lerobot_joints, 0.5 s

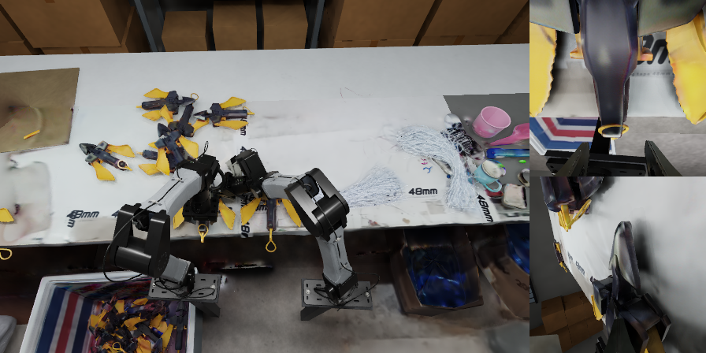R joints 40 119 66 8 -39 56, 305 166 46, 2 84 -54, 3 -54 -84, 0. L joints -13 84 52 -68 -1 -16, 189 189 62, -15 4 -99, 5 -100 -5, 50. Camera -154 -6 969, 49 1 -87, 4 -100 1
{"right_j1.pos": 40.2, "right_j2.pos": 118.8, "right_j3.pos": 65.8, "right_j4.pos": 8.5, "right_j5.pos": -38.8, "right_j6.pos": 55.8, "right_grip.pos": 0, "left_j1.pos": -12.7, "left_j2.pos": 83.9, "left_j3.pos": 52.4, "left_j4.pos": -67.6, "left_j5.pos": -0.7, "left_j6.pos": -15.7, "left_grip.pos": 54}

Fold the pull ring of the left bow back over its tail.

{"right_j1.pos": 40.4, "right_j2.pos": 120.6, "right_j3.pos": 64.6, "right_j4.pos": 7.0, "right_j5.pos": -37.4, "right_j6.pos": 55.2, "right_grip.pos": 0, "left_j1.pos": -13.3, "left_j2.pos": 85.0, "left_j3.pos": 47.5, "left_j4.pos": -63.6, "left_j5.pos": -2.2, "left_j6.pos": -16.5, "left_grip.pos": 53}
